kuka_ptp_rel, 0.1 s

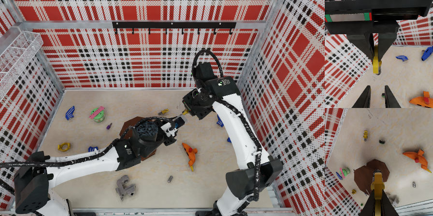R joints 18 95 113 -81 -6 67, 344 -177 297, 40 23 -89, -65 -60 -45, 8. L joints -62 95 69 16 -19 26, 296 -124 288, 73 -66 -16, -64 -60 -47, 20. Camera -124 -61 876, 64 -1 -77, -1 -100 1

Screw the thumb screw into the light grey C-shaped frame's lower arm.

R: GRIP(0.0)
L: PTP_REL {A1 0.05, A2 -0.08, A3 -0.09, A4 0.10, A5 0.04, A6 -0.02}
L: GRIP(20.5)
